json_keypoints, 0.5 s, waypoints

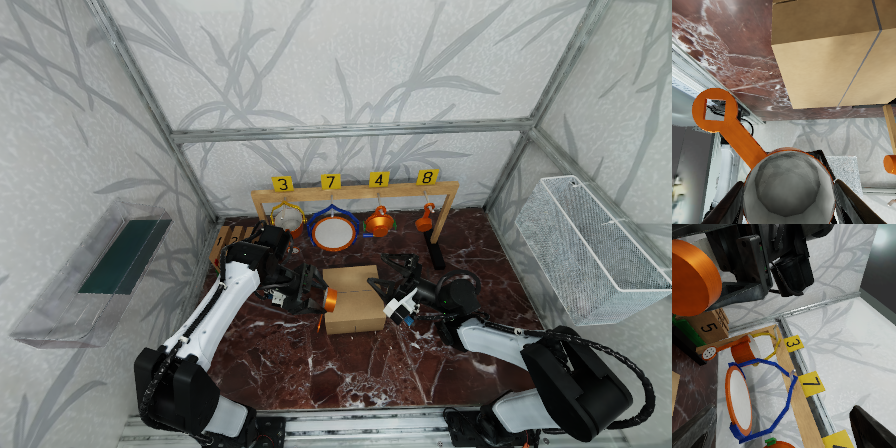R 306 -45 267, 40 89 22, 13 -29 95, 90. L 257 99 221, -9 -74 -67, 99 -11 -2, 61. Camera -54 50 869, 65 1 -76, -2 -100 -3
{"right": {"points": [257.3, -151.2, 241.0, 298.9, -28.7, 215.3, 312.8, -60.6, 319.1]}, "left": {"points": [268.2, 187.4, 301.6, 297.1, 94.5, 220.5, 216.6, 103.4, 222.1]}}

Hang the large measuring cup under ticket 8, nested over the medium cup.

{"right": {"points": [242.2, -124.1, 213.8, 270.4, 0.6, 180.6, 268.5, -19.0, 289.3]}, "left": {"points": [267.3, 185.2, 307.7, 274.8, 91.6, 230.3, 234.5, 95.9, 231.8]}}
